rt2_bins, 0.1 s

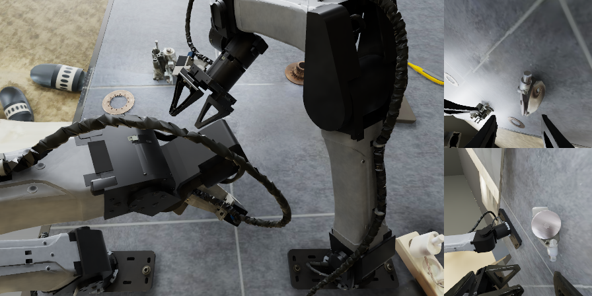R 268 66 138, -54 65 -54, 24 -49 -84, 82. L 157 58 112, 49 -6 -87, -70 57 -43, 49. Camera -43 9 554, 50 -2 -87, -1 -100 1

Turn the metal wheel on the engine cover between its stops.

1 128 128 128 128 128 128 30 128 128 128 128 128 128 118
